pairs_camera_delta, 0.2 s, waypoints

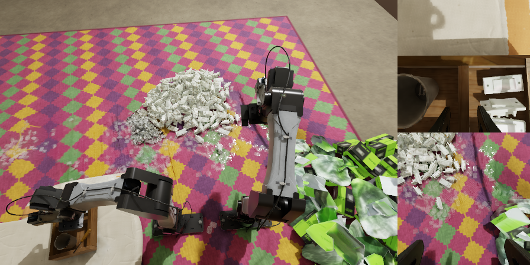R 206 -52 722, 0 9 100, 100 -5 0, 92. L -451 313 732, -44 59 68, -25 -81 54, 33. Camera 884, -3 -55 -84

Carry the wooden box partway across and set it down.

L: position x=+0 y=+5 z=+10 rotation rx=+0.1 ry=+1.2 rz=-0.8 grip=-1
